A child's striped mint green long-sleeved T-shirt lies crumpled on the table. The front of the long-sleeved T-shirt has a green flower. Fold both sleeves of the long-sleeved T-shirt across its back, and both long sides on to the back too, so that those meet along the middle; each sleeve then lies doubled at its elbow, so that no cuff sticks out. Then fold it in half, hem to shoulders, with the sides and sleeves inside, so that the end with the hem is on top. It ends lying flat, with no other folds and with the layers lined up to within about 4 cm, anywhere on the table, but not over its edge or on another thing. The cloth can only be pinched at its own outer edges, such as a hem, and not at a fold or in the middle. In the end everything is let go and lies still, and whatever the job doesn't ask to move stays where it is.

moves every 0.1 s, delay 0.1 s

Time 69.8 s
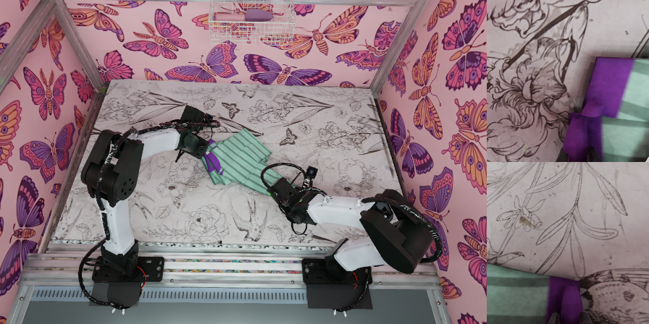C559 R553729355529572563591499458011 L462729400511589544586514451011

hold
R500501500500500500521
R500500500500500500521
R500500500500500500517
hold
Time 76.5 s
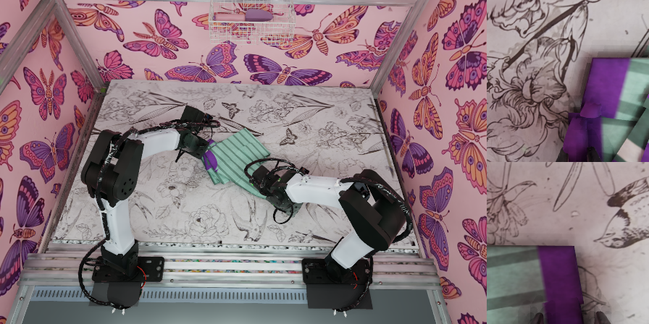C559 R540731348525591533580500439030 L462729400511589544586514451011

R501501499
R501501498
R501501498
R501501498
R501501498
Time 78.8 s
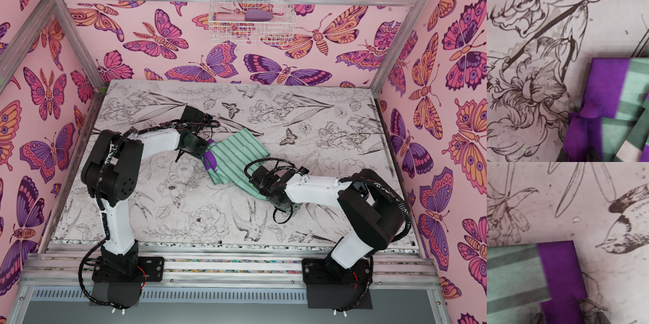C559 R541731350527589536579501439020 L462729400511589544586514451011

R500500494496499501480
R498500493496499502482
R498500493496499502482
R498500493496498502482
R498500493496499502490
R498500493496499502490
R499500494496499501490
R499500494497499501490
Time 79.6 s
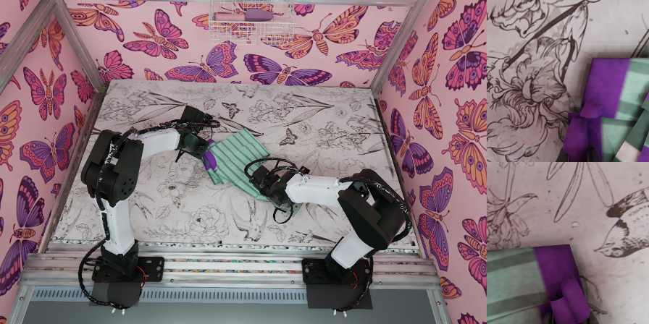C559 R541731350527590535579500439018 L462729400511589544586514451011

R499500495497499501490
R499500497
hold
R498500502
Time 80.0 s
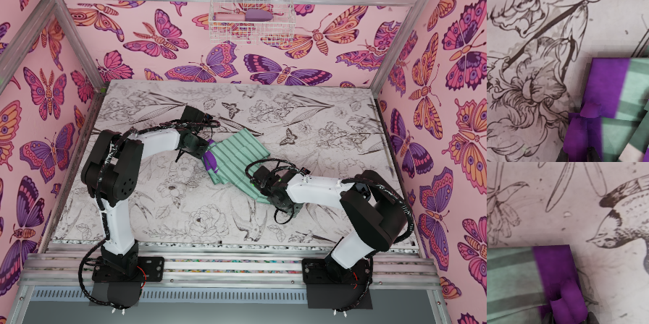C559 R541731347526591532579499439018 L462729400511589544586514451011

R498500503
R498500503
R498500503
R498500503
R498500503
R498500503
R498500503
R498500503501500501514
R498500503501500501514
R498500503502500501512
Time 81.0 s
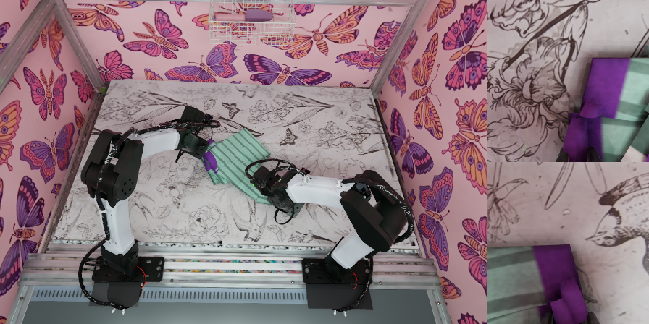C559 R541731347526591531580497440030 L462729400511589544586514451011

R497500504
R497500504
R498500503
R498499502502493501500
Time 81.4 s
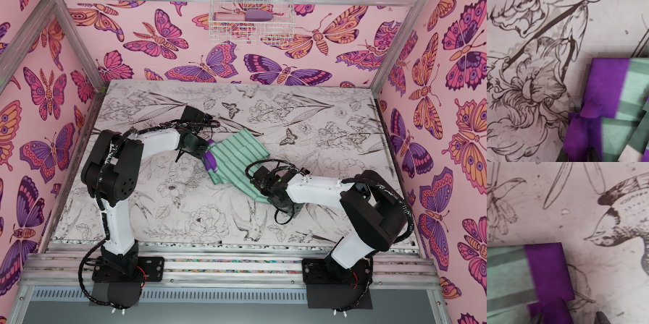C559 R541731347526591531580498440030 L462729400511589544586514451011

R500499500501485500500
R500498498501478500500
R499497497500474501500
R499497498499480500500
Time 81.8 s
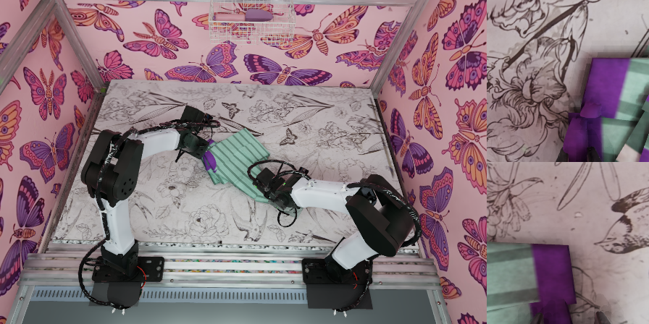C559 R541732348521591537587500451030 L462729400511589544586514451011

R498498499498487500500
R499498500499493500500
R500498499499496500500
R500498499
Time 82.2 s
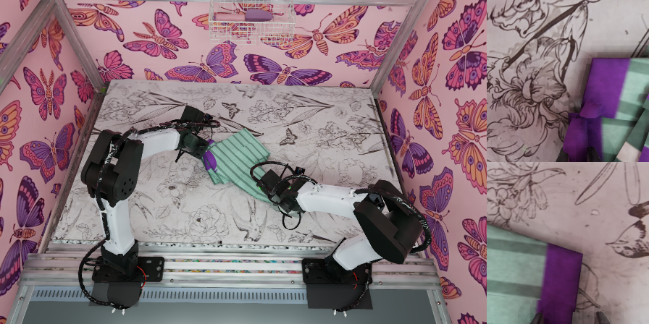C559 R541731347516591539593499464030 L462729400511589544586514451011

R500498499
R500498499
R500498499
hold
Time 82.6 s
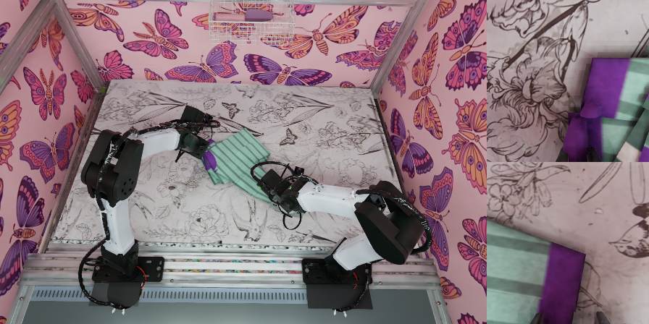C559 R540731347515591538594499465030 L462729400511589544586514451011

R501498500
R502498501
R502498501
R501498502
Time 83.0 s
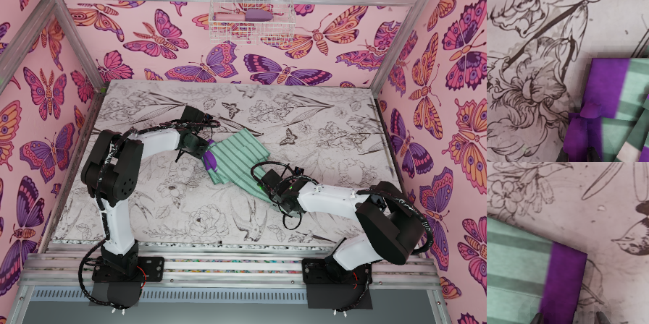C559 R540731347514592537594500466030 L462729400511589544586514451011

R501498502
R501498501
R501498501
R501498501
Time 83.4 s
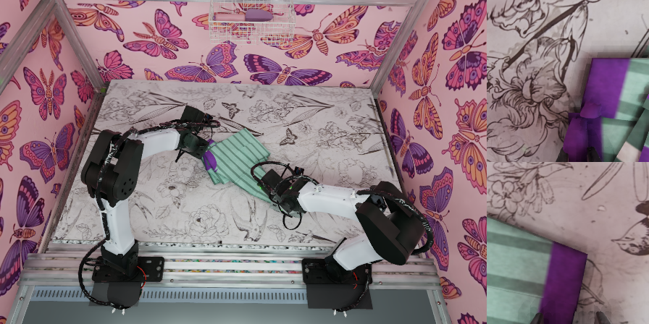C559 R540731347514592537594500466030 L462729400511589544586514451011

R501499502
R501499502
R501499502
R501499502
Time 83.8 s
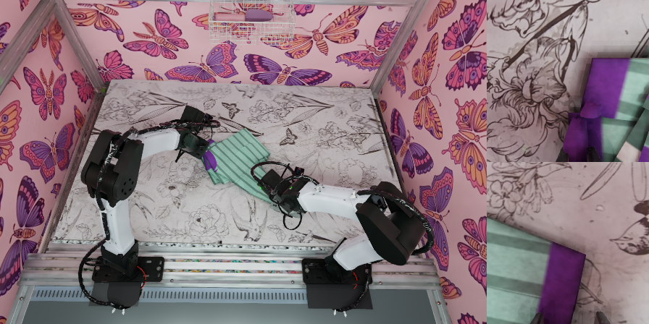C559 R540731346514592538594499465030 L462729400511589544586514451011

hold
hold
hold
hold
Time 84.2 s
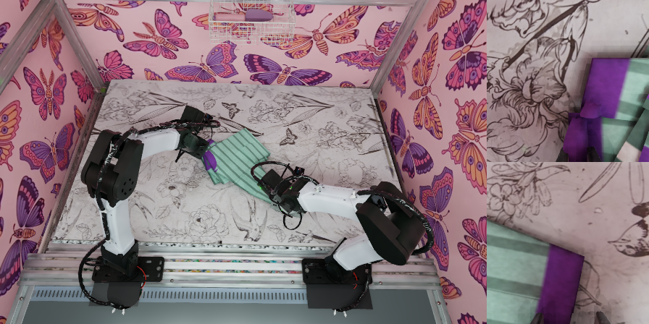C559 R541731347515591538594499465030 L462729400511589544586514451011

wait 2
R498499500500506500500
R497500499500511500500
R496499499500514500500
R495500498500516500500
